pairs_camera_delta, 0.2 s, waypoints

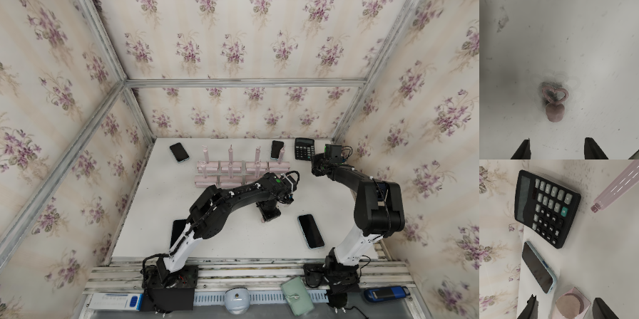R 364 14 977, -5 -13 99, 21 97 13, 45. L 115 242 852, -1 64 77, 37 71 -59, 43. Camera 875, 1 -63 -77

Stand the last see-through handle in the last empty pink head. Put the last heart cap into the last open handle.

R: position x=+29 y=+15 z=+21 rotation rx=-11.8 ry=+3.0 rz=+11.6 grip=-1 | L: grip=-1
